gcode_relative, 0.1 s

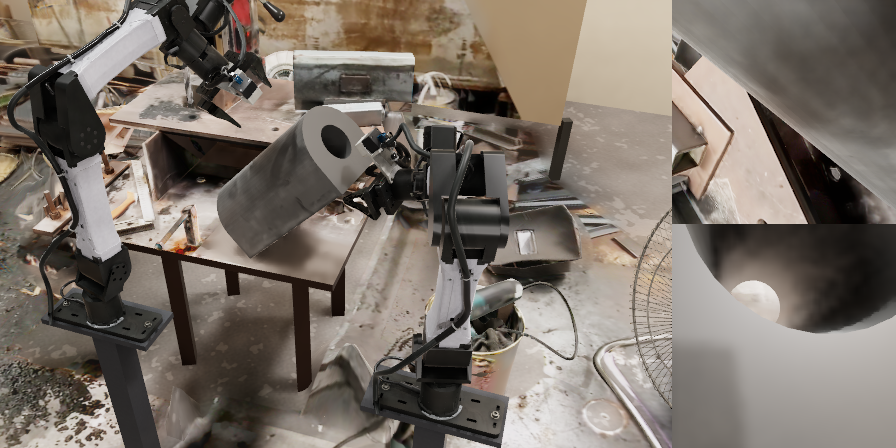R 304 -81 193, 26 91 -34, 96 -20 19, 83. L 337 150 315, 38 -50 -78, -69 41 -60, 92. Camera -707 -382 845, 77 27 -57, 33 -95 0

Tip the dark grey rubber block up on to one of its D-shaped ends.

T1 G91 G1 X0.3 Y2.1 Z1.3 A-0.3 B-0.3 C-0.9 S82.2
